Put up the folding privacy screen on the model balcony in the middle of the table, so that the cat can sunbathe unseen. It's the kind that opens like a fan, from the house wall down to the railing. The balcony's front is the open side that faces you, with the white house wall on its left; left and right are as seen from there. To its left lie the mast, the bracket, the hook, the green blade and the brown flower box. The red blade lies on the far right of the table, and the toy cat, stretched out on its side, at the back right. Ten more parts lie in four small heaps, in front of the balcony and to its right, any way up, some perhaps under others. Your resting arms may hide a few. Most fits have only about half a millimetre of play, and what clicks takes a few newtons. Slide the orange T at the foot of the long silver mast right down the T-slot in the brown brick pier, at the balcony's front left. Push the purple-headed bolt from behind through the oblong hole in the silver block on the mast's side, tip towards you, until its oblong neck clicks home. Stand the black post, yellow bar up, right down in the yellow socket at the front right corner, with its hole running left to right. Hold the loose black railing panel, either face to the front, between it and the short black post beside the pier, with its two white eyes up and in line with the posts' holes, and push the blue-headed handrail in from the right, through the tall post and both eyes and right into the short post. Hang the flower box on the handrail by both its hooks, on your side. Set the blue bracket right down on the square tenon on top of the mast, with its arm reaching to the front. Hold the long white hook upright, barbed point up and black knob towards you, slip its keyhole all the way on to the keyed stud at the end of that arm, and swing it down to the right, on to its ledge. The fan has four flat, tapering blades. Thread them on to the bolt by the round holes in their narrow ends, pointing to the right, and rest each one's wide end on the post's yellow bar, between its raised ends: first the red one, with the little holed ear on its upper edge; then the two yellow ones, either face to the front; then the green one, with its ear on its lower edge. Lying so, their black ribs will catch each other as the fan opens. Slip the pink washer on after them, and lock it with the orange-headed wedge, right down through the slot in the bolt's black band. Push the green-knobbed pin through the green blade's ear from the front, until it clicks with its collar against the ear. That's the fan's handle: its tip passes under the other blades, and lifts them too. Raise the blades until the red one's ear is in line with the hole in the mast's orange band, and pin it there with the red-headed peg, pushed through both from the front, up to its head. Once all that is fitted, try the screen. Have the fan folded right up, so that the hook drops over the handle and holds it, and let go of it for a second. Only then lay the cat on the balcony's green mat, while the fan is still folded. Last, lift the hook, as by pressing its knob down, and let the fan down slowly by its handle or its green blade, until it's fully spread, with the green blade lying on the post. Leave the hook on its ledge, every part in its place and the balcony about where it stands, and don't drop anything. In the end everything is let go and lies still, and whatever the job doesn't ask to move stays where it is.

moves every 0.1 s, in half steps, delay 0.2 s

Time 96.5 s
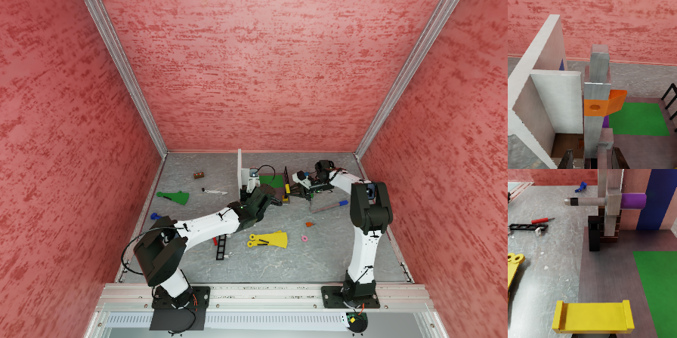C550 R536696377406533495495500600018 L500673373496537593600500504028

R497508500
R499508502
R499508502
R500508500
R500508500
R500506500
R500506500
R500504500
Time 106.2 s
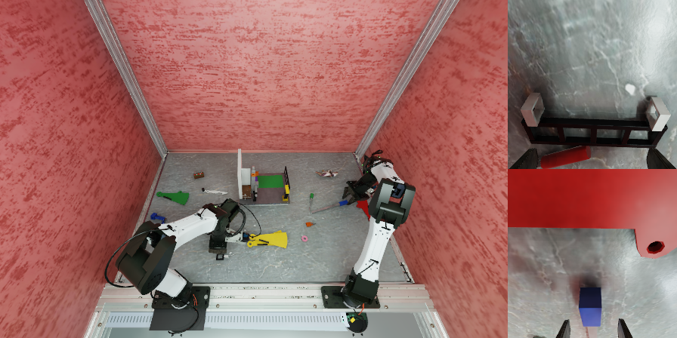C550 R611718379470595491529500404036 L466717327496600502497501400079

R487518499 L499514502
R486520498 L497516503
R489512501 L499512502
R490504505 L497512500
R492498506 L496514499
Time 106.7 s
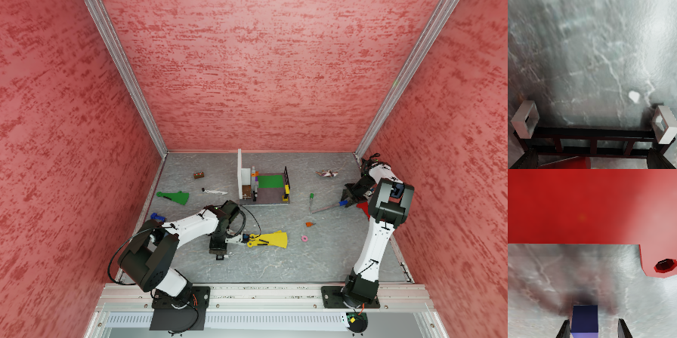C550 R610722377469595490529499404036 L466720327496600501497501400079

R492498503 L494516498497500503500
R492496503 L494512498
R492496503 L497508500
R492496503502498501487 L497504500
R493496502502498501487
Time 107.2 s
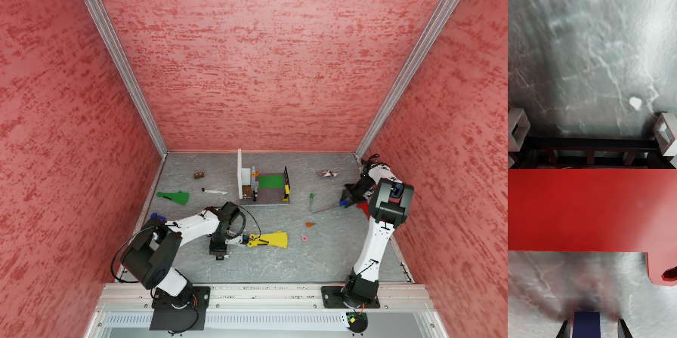C550 R610723378469595491529500404036 L466722326496600501497500400079

R496496502500500500492 L497502500
R499496502 L496502499
R503496500 L496502499
R503496500
R503496500500500500476
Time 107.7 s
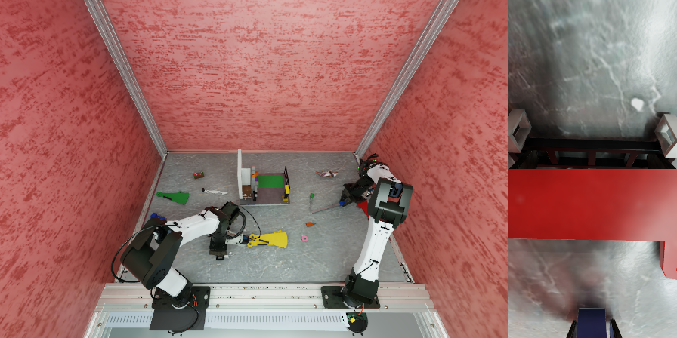C550 R609723378469595491529500404024 L466722326495600501497501400079

R503496500500500500476
R503496500500500500485
R503496500500500500485
R503496500500500500485
R503496500 L500500500500500500486
R503496500 L500500500500500500486
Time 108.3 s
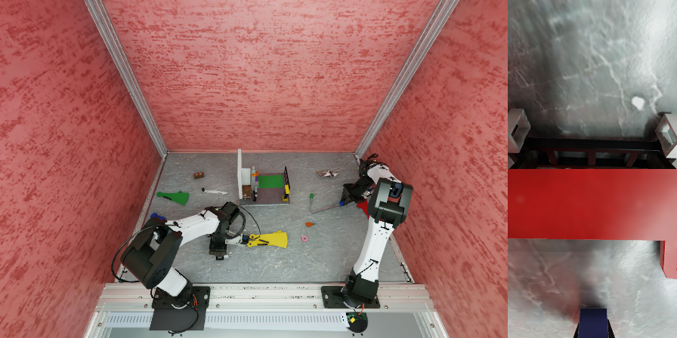C550 R609723378469595491529500404016 L465722326495600501497501400079

R503496500 L500500500500500500492
hold
hold
hold
L501500498500500500460
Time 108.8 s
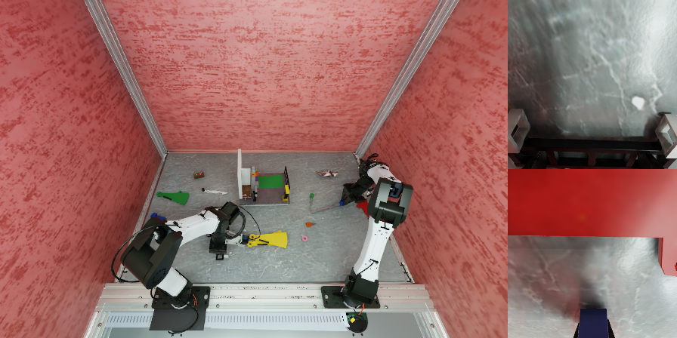C550 R609722378469595491529500404016 L465722326495600501497501400066

L500500500500500500460
L500500500500500500460
L500500500500500500460
L500500500500500500460
hold
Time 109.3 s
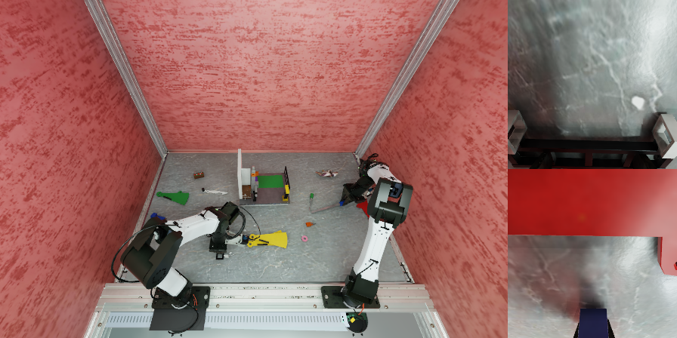C550 R609722378469595491529500404016 L465722326495600501497501400058

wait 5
R498470499 L496470499502492501490
R497438495497504500490 L493442499502486504490
R490412502500512500490 L506418511513480506490
R483400507501522498490 L523400528527476505490
R458414503500532500490 L533428532534472506490
R430436498496536502490 L534458527535468509490
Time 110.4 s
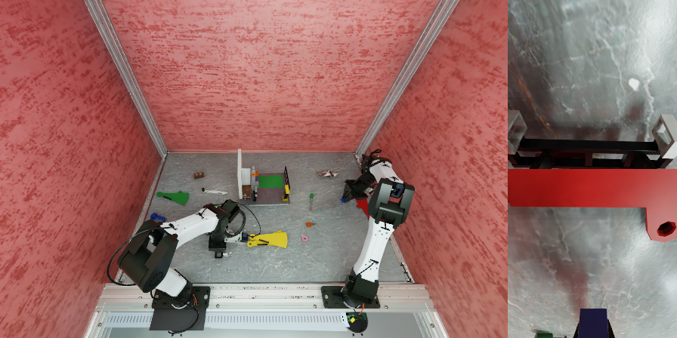C550 R609712380470595494525502403016 L466714328492600505503505400058

R420462494493532505490 L524482524529468509490
R414472492493530508490 L526484528532466506490
R417476491495528506490 L532480533536466502490
R430476495498526506490 L536476532537470497490
R429480499500518506490 L545472534542468494490
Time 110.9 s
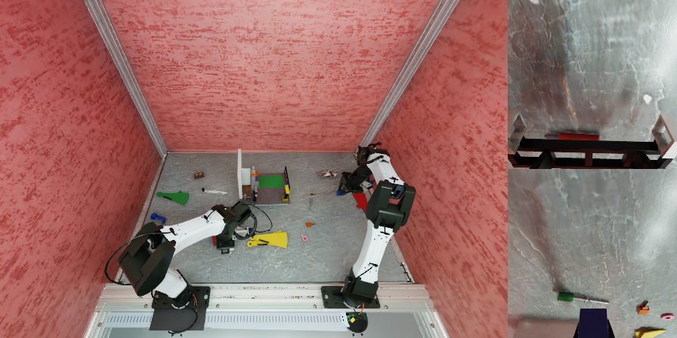C550 R597702379470595497510500400016 L470711329483597518515520403058

R432488499502510507490 L551470536548466491490
R450500499500506506490 L556470533553464488490
R470504501502504504490 L556470533556462485490
R488506505502506504490 L556466530557462481490
R495504503 L556464530557464478490
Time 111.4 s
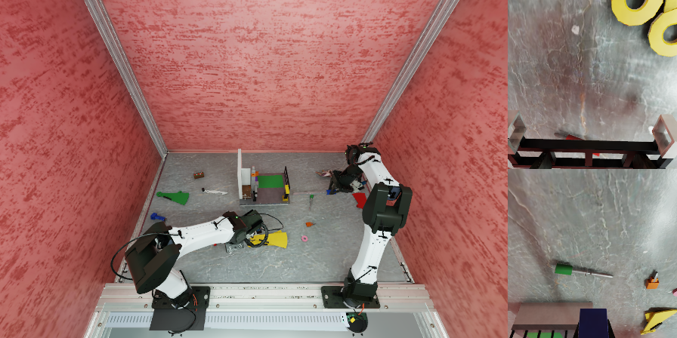C550 R586698378468595498505500400016 L477710331480592534527539412058

R495502503 L557460526556466472490
R493504502 L558458524556466469490
R496502502 L565454520556468464490
R496502502 L569452515555470461490
L573448513555474455490
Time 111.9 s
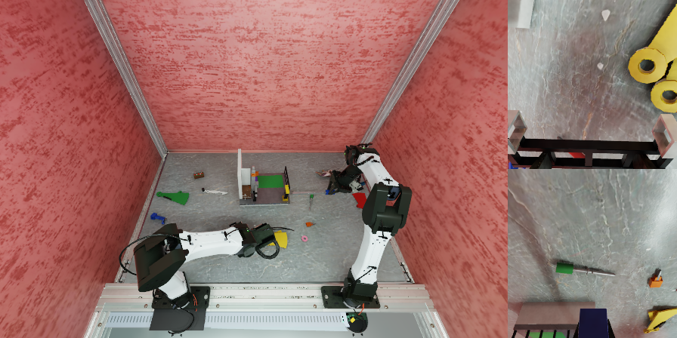C550 R585699378467594499503500400016 L486708331480580557545559433058

L577446512553476451490
L579446513550476446490
L582448516549478444490
L585448521546480442490
L588450524543480439490
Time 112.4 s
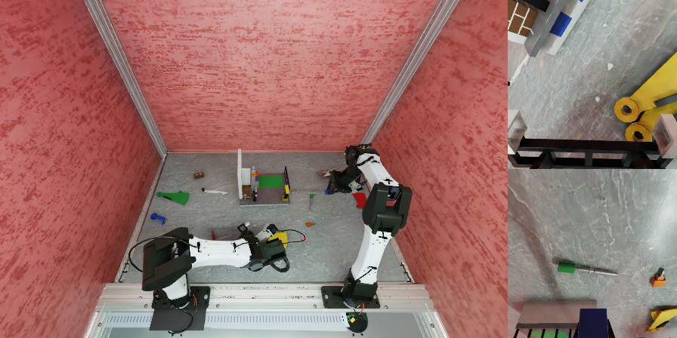C550 R585699379467594500502501400016 L496704330488568572562562452058

L587450534540480436490
L588450539539480434490
L586450551538480435490
L586450559538480435490
L580448575538480435490
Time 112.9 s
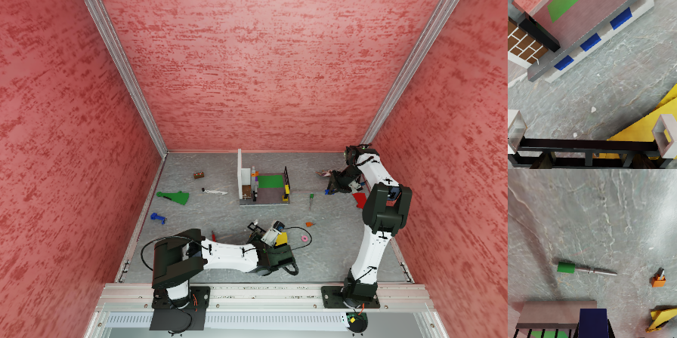C550 R585699379467594500502501400016 L510702334499554584583548470058

L570446590538478435490
L553446573532482448490
L543442575532482451490
L539438580532482451490
L532442573530482457490
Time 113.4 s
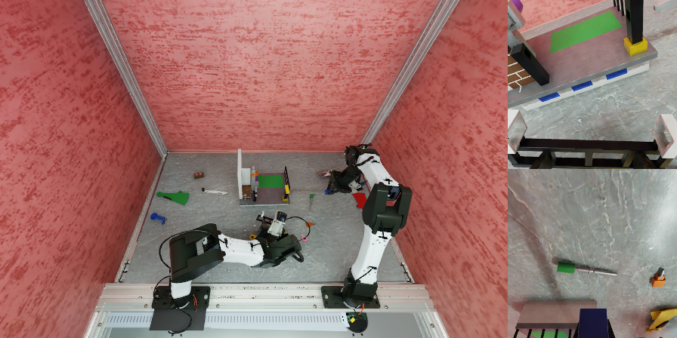C550 R585699379467594500502501400016 L518702346503542591594529483058

L523446581531482458490
L517446584531482458490
L516448570527484463490
L511458573525486469490
L509466569522490472490
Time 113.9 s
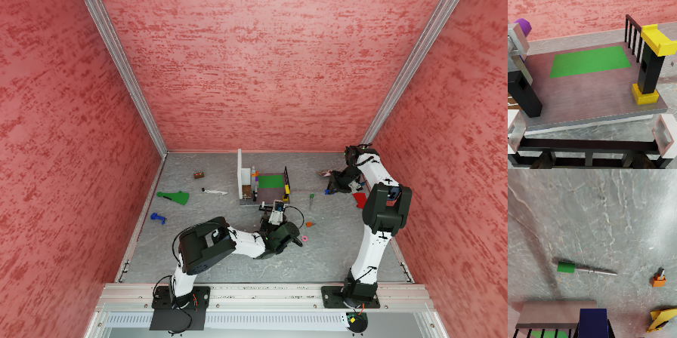C550 R585699379467594500502501400016 L520700361500530595599512497058

L507474565520492475490
L507482559516494479490
L515480547514498481490
L521480540513500482490
L521480534512502484490
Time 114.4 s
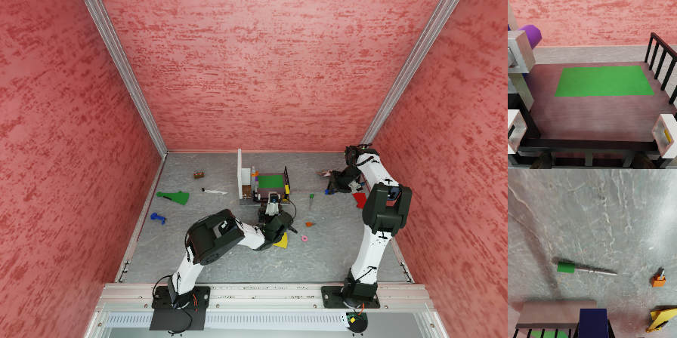C550 R585699379467594500502501400016 L517702371495524597600507503058

L517482526509502487490
L517484520508502485490
L514490520506502487490
L513494522505502488490
L512500523505502488490
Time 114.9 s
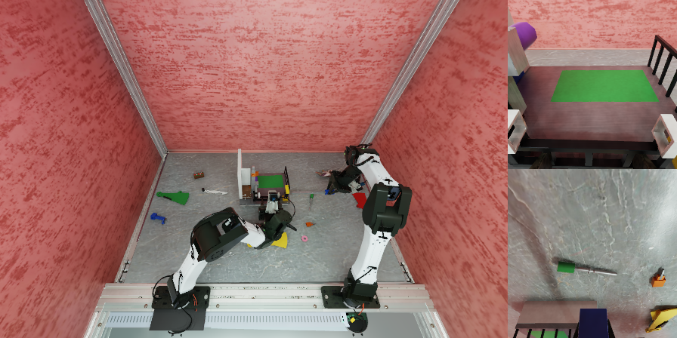C550 R585699379467594500502501400016 L517703374494522597600505505058

L512502523504502490490
L512498523504502490490
L512494523504502490490
L512488523505502488490
L512486523505502488490
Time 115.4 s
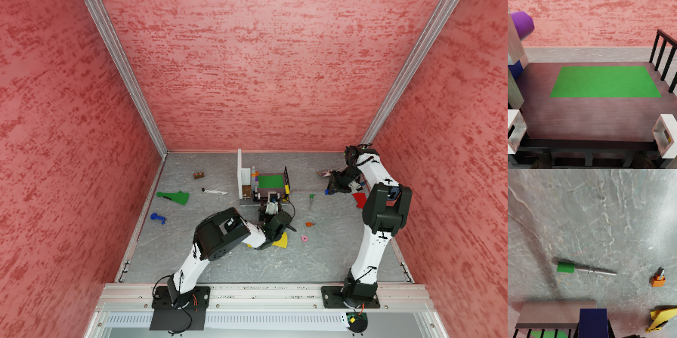C550 R585699379467594500502501400016 L517705374494522597600506505058

L512486523505502488490
L512486523503502487490
L512486523503502487490
L512486523503502487490
L509488505502500491490
L505488488502498494490
L505488488502498494490
L518482492502502491490
L524478497502504489490
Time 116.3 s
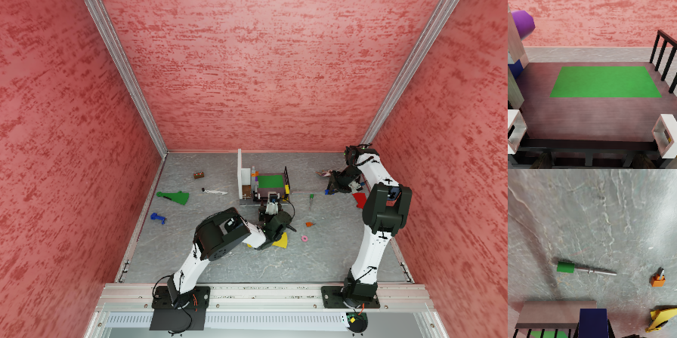C550 R585699379467594500502501400016 L517705374494522597600505505058

L528476498503506487490
L526478504504506490490
L522480508504506490490
L519482514502504491490
L517484514504504493490
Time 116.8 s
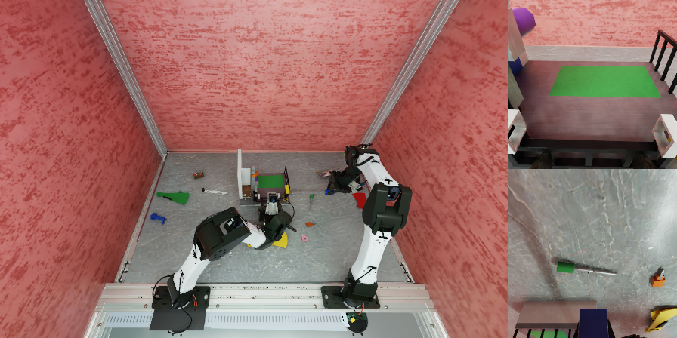C550 R585699379467594500502501400016 L518706374494522597600504505058

L517484517504504493490
L513484522505502491490
L512484523505500491490
L513484519505500491490
L515484513505502491490
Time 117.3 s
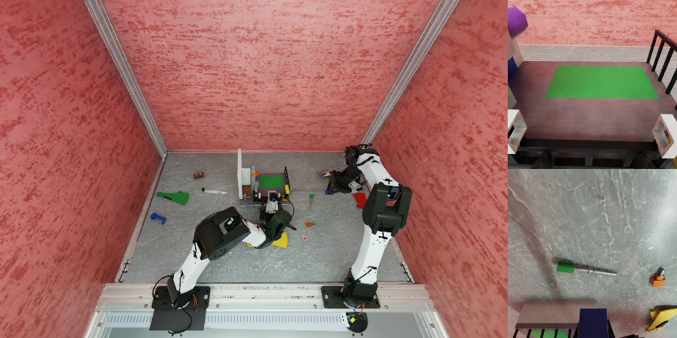C550 R585699379467594500502501400016 L518706375495523597600504504058

L515484510505502491490
L516484509505502491490
L515484508507502492490
L516484509507502492490
L513484506504502493490
L510484506504500493490
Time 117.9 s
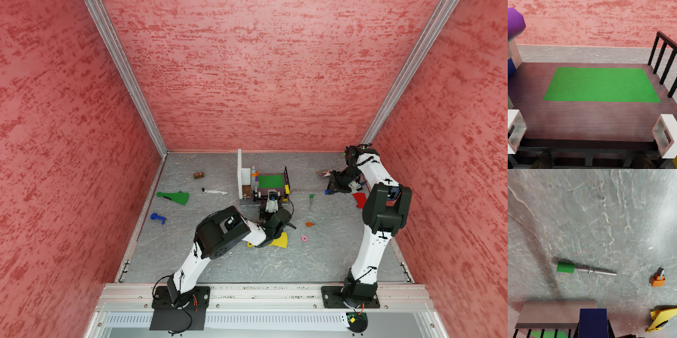C550 R585699379467594500502501400016 L518706376495523597600503504058

L505486504502500494490
L502490501
L500494500
L500494500
L500496500
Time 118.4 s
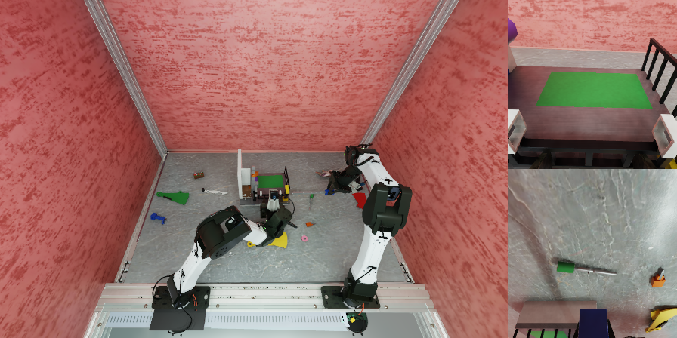C550 R585699379467594500502501400016 L520704377497521598600501503058

L500496500
L500496500
L500496500
L500496500
L500496500
L500496500
L500496500
L499496502
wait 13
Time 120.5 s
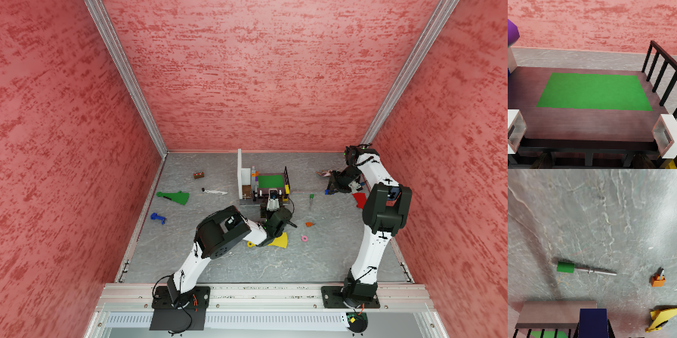C550 R585699379467594500502501400016 L520704377497521598600500504058

R494498500 L498500496
R489496501 L498498493502498501490
R487496499 L497498492
R484496500 L497502492
R484494500 L497502492
R489496501 L497502492
R494498500 L495502493
L495502493
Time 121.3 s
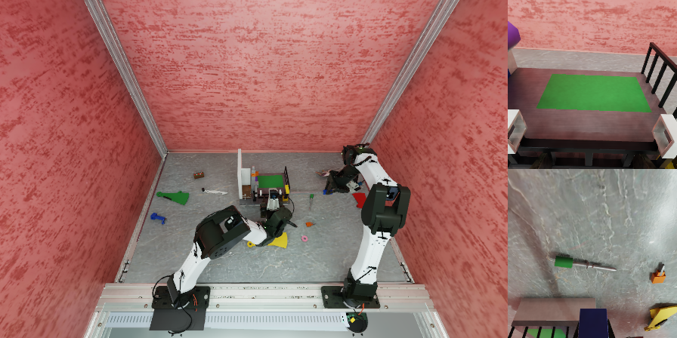C550 R582698378467594499503501400016 L520703377497521598600500504058

L494502495
L494504495
L497504495
L498504496
L500504497
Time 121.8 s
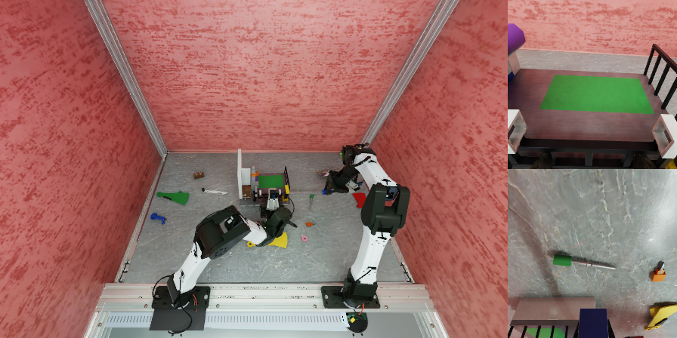C550 R582698378467594499503500400016 L519703377495521598600500505058

hold
R500500503
R499500502
hold
R497500500
R496498502
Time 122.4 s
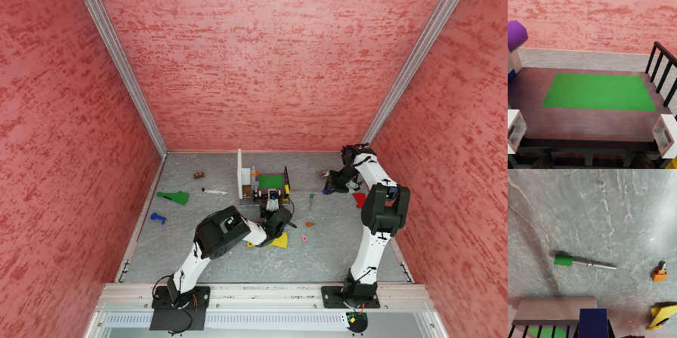C550 R582698378467594500502501400016 L519703377495521598600500505058

R496500502
R494500500
R494500500
R492500501
R489500501
R484500500
R482500500
R484498500
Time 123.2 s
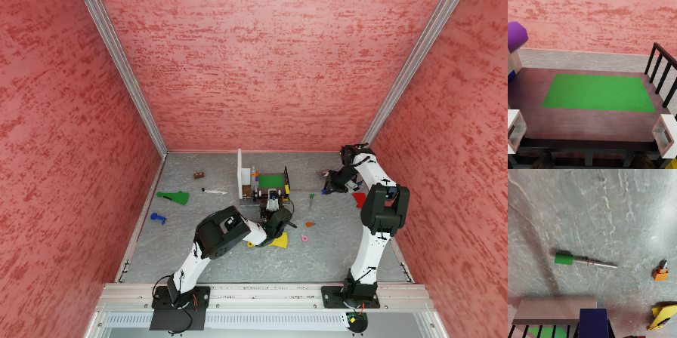C550 R581698379467594500502501400016 L519703377495520598600500505058

R483498501
R482500500
R483502501
R479502500
R482502500
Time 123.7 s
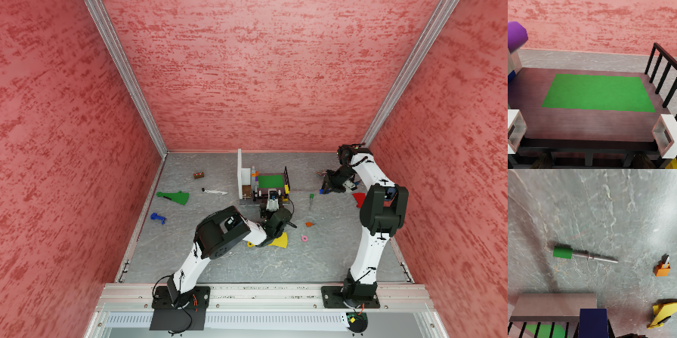C550 R577697378467594500503501400016 L519703377495520598600500505058

R484502500
R484502500
R483502501
R483502501
R483502501
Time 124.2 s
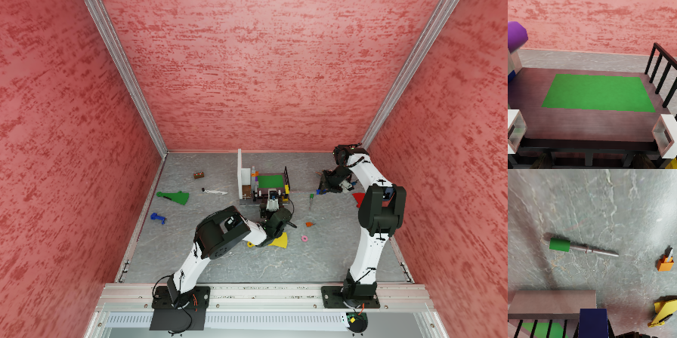C550 R574698378467594500503501400016 L519703377495520598600500505058

R483502501
R486502501
R483502501
R483502501
R480502501
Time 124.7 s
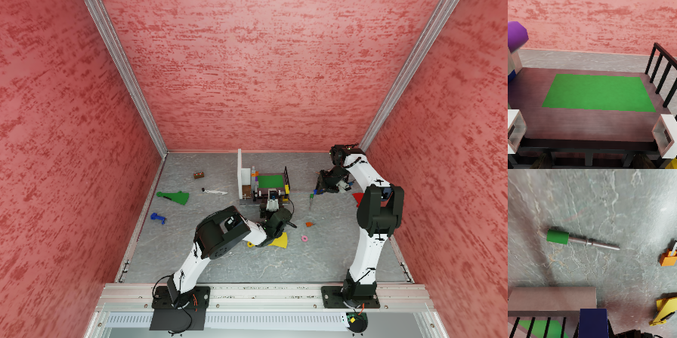C550 R571698378467594500503501400016 L519703377495520598600500505058

R477502502
R475504502
R477504502 L504498501
R476504500 L504496501
R473504500 L504496501
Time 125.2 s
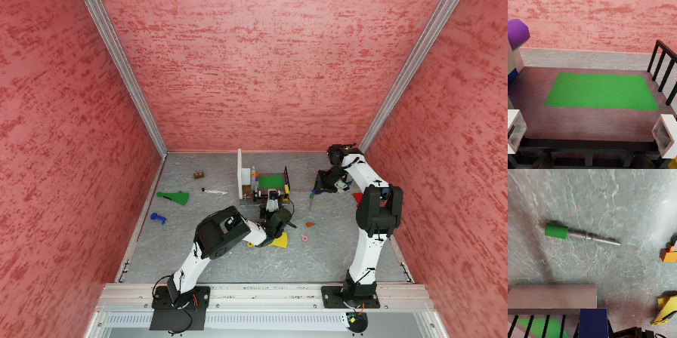C550 R569697378467595500502501400016 L518704377494521598600502506058

R477504502 L504496501
R480502501 L503496500
R480502501
R480502501
R480502501
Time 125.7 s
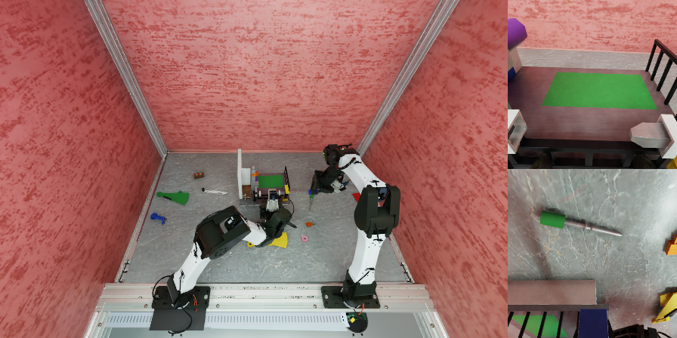C550 R565697378467594500502501400016 L519704377495521598600501505058

R480504501
R486504501
R483504501
R483504501
R482504500
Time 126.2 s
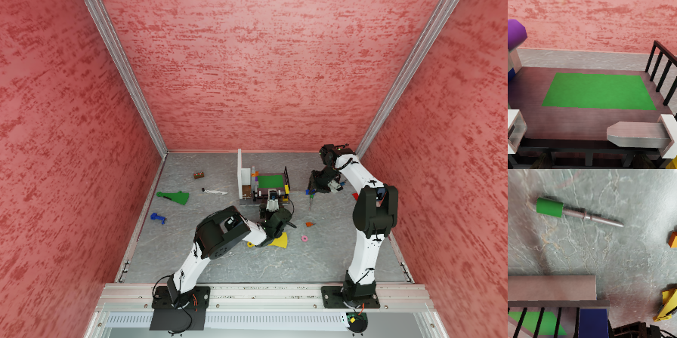C550 R562697378467594500502501400016 L519704377495521598600501505058

R480504501
R479506503
R482506503
R482506503
R482506503
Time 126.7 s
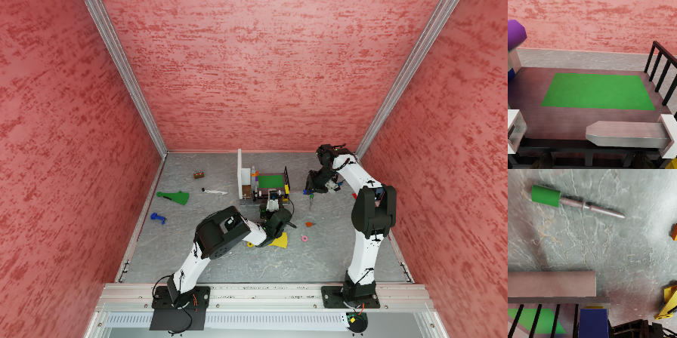C550 R559697378467594500502501400016 L519704377495521598600501505058

R482506503
R480506504
R479506503
R482506503
R480506504
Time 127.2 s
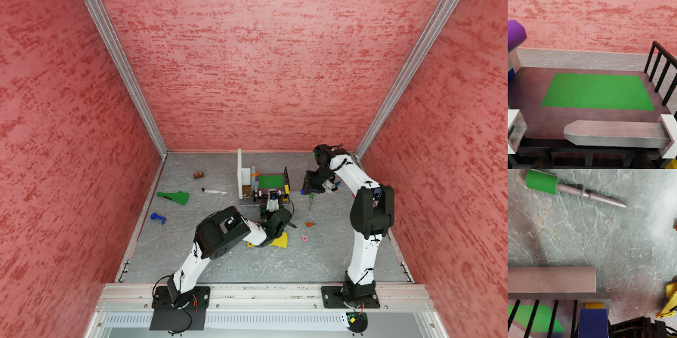C550 R556697377467594500502501400016 L519704377495521598600501505058

R480506504
R482506503
R480506504
R480506504
R480506504
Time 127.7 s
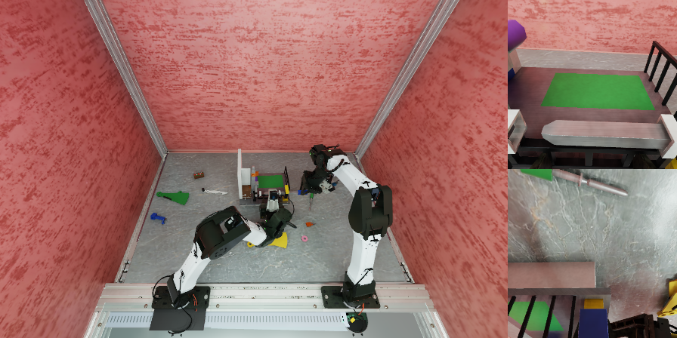C550 R553697377467594500502501400016 L519704377495521598600501505058

R478506504
R478506504
R478506504
R483506504
R488506505
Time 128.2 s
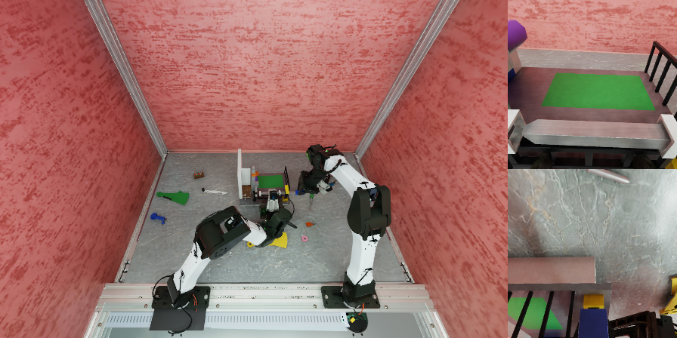C550 R550697377467594501502501400016 L519704377495521598600501505058

R490506505
R493506505
R492506506
R493506505
R493506505
R495508503
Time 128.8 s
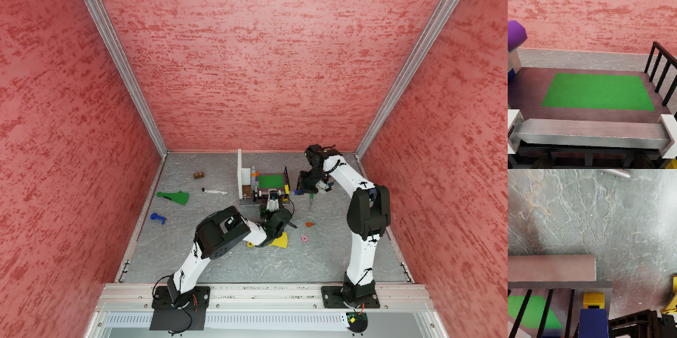C550 R549697377467595501502502400016 L519703377495520598600500505058

R497510503 L497504500
R497510503 L497504500
R499510502
R499508502
R502506501
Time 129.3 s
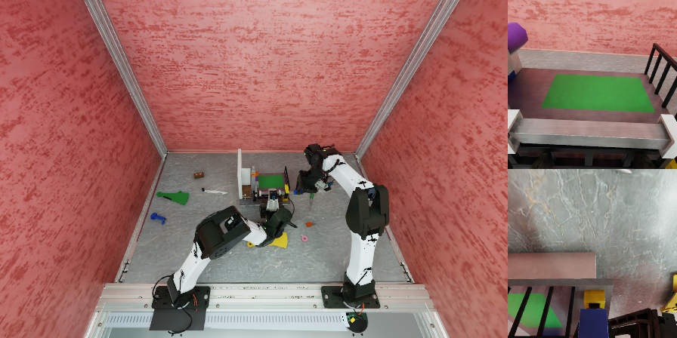C550 R549697377467594500502501400016 L519703377495520598600500505058

R500506500
R503506500
R501506498
R501504498
R501504498
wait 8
L503498500501500498514
L503498500501500498509
R496500499 L500498500501500498508
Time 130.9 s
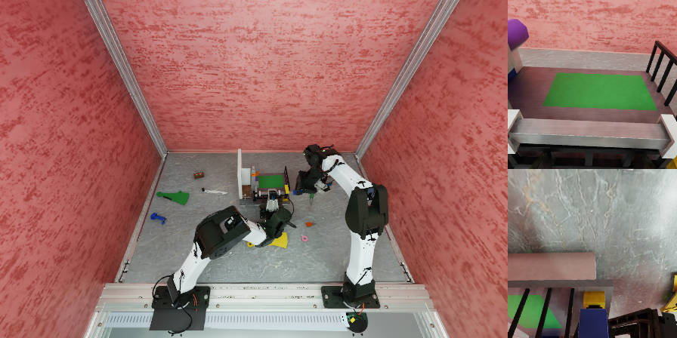C550 R548698377466594500503500400016 L519704377495521598600501505058

R490500499
R487500499
R484500500 L498500496
R482500500 L498500490
R482500500 L498498487
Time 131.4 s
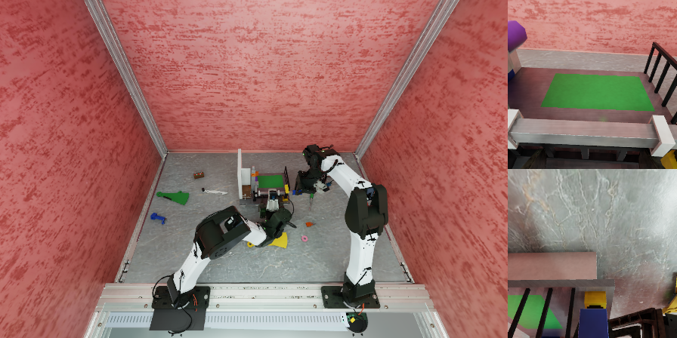C550 R547698377467594500502501400016 L519703377496520598600500505067

R479500500 L496500483
R476500500 L490502484
R476498500 L486504483496496507500
R482498503 L485504484495496509500
R487498502 L484504488496496507500
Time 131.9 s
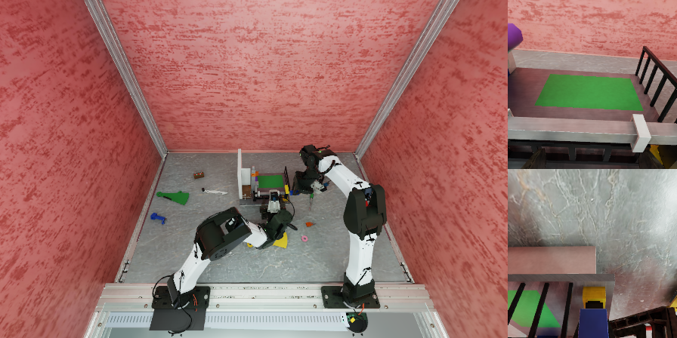C550 R544698377467594501503501400016 L521702375498519598600497503067

R490498502 L484502491496496507500
R492498501 L482502493495494509500
R492498501 L484502494496494507500
R492498501 L484502494495496509500
R492500501 L487504494495496509500
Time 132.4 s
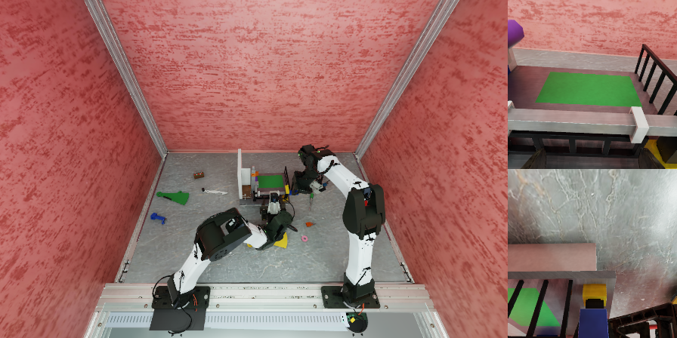C550 R543698377467594500502501400016 L521703374498519598600497503067

R494500500 L490506494496498507500
R494500500 L493510496496498507500
R494500500 L494510498
R494500500 L498504499
R494500500
